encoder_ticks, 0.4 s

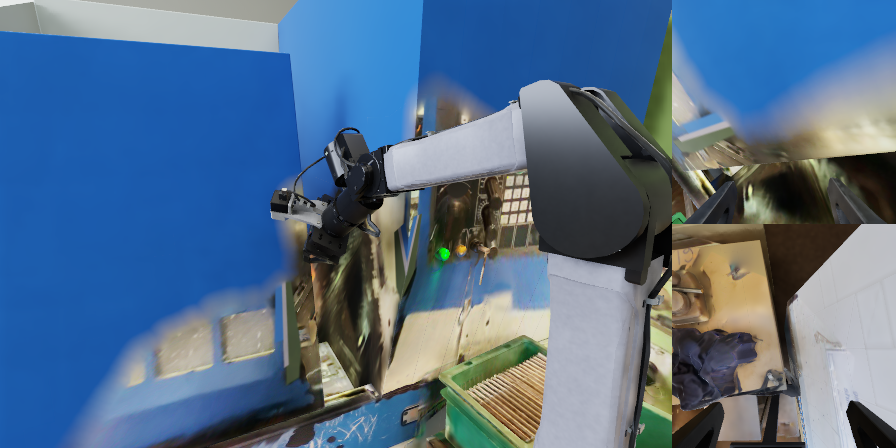R joints -13 76 99 -85 -5 -11, 271 -353 327, 48 -1 -88, 0 -100 2, 92. L joints 107 96 81 -24 -5 -57, -162 771 236, -32 71 -63, 36 71 61, 69. Camera -262 179 450, 23 93 -28, 97 -24 0
1905,2910,3179,1083,1996,1919,92,3267,3136,2968,1777,1987,1400,69

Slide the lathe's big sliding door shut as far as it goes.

1905,2910,3179,1083,1996,1919,92,3257,3194,3023,1770,1976,1383,70
